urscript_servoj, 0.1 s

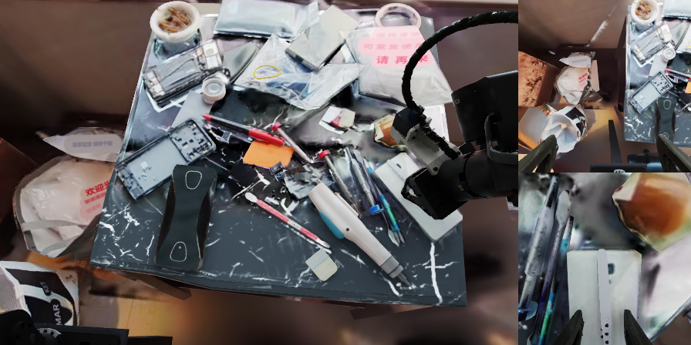R joints 16 86 41 -28 -6 -20, 271 -213 22, 25 18 -95, 60 -80 1, 39. L joints 13 77 97 -84 6 11, 275 356 303, 46 0 -89, 1 -100 1, 93. Camera 51 2 555, 40 6 -92, 6 -100 -3
servoj([0.2845, 1.4990, 0.7188, -0.4961, -0.1010, -0.3447]) # right
rq_move(147) # right
servoj([0.2280, 1.3418, 1.7007, -1.4583, 0.1086, 0.1930]) # left
rq_move(0) # left

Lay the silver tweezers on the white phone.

servoj([0.2764, 1.4403, 0.7420, -0.5851, -0.1036, -0.3529]) # right
rq_move(144) # right
